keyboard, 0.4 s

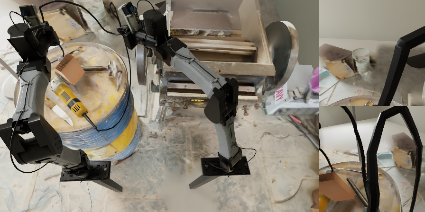R -145 502 610, -82 17 54, 55 1 83, 5. L -424 489 617, -13 7 99, 99 1 13, 5. Camera 880, 1 88 48, 100 -2 0

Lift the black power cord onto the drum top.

R> d10 f42 s1 k1 l1 x5 L> d22 f39 w4 i2 j3 x5
